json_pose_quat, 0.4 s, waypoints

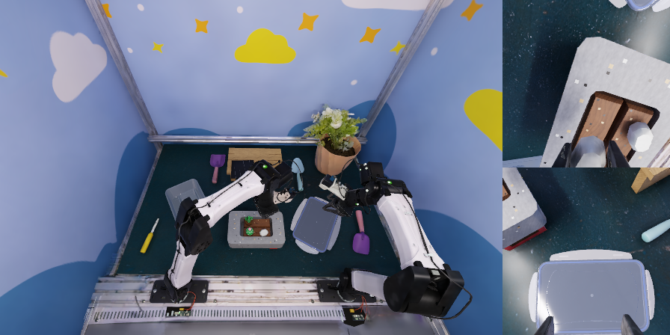R 259 -243 204, 30 48 -82, 85 -52 0, 47. L 241 -7 165, 1 -7 -100, -94 -33 1, 25. Camera -121 65 880, 63 -2 -78, -1 -100 2
{"right": {"position": [0.259, -0.243, 0.204], "rotation": [0.143, -0.833, -0.467, -0.261], "gripper": 0.047}, "left": {"position": [0.241, -0.007, 0.165], "rotation": [0.026, 0.816, -0.577, 0.024], "gripper": 0.025}}

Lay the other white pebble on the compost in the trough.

{"right": {"rotation": [0.144, -0.831, -0.471, -0.259], "gripper": 0.048}, "left": {"position": [0.230, -0.012, 0.159], "rotation": [0.034, 0.796, -0.603, 0.039], "gripper": 0.020}}
